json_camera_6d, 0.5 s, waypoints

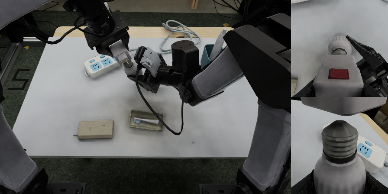R -36 -83 650, -84 -19 50, 36 -89 28, 49. L -72 -128 560, 28 39 87, 88 -46 -8, 41. Camera 567, 1 -56 -83
{"right": {"position": [-0.036, -0.083, 0.650], "rotation": [-0.395, -0.422, -0.816, 0.364, -0.887, 0.282], "gripper": 0.049}, "left": {"position": [-0.072, -0.128, 0.560], "rotation": [-0.373, -0.795, 0.478, 0.884, -0.461, -0.077], "gripper": 0.041}}

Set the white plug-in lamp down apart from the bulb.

{"right": {"position": [-0.035, -0.079, 0.662], "rotation": [-0.170, -0.541, -0.824, 0.279, -0.828, 0.486], "gripper": 0.005}, "left": {"position": [-0.132, -0.062, 0.606], "rotation": [-0.608, -0.653, 0.452, 0.793, -0.522, 0.313], "gripper": 0.000}}
